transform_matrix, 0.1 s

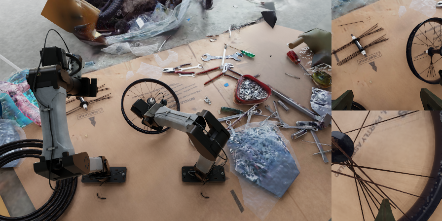R 245 -2 57, 37 -2 -93, -41 -90 -14, 0. L 272 268 306, 46 -2 -89, -2 -100 1, 92. Camera -159 -39 926, 48 -2 -88, -1 -100 1
right matrix: 0.836 -0.409 0.366 0.245 -0.433 -0.901 -0.020 -0.002 0.338 -0.142 -0.930 0.057; gripper: 0.000
left matrix: 0.888 -0.021 0.459 0.272 -0.012 -1.000 -0.023 0.268 0.459 0.015 -0.888 0.306; gripper: 0.092

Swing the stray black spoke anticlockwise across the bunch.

right matrix: 0.840 -0.408 0.357 0.242 -0.428 -0.903 -0.024 -0.011 0.332 -0.133 -0.934 0.056
left matrix: 0.888 -0.021 0.459 0.272 -0.012 -1.000 -0.023 0.268 0.460 0.014 -0.888 0.306
